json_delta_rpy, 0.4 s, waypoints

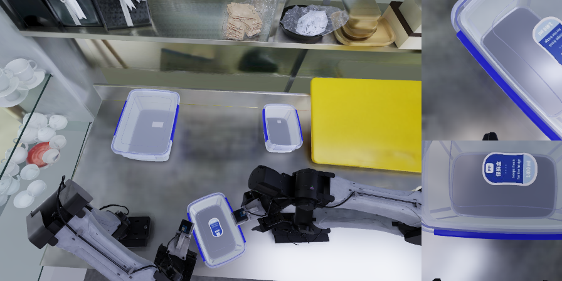R 8 -118 132, -17 43 -89, 94 35 -1, 70. L -69 82 118, 51 -19 -84, -37 -93 -2, 0. Camera -120 13 837, 49 -2 -87, -3 -100 1

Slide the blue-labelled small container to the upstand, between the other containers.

{"right": {"position": {"x": 0.1, "y": -0.3, "z": -50.1}, "rotation": {"roll": -0.4, "pitch": -0.4, "yaw": -0.5}}, "left": {"position": {"x": 3.0, "y": -3.0, "z": -42.1}, "rotation": {"roll": 0.1, "pitch": 0.3, "yaw": 0.0}}}
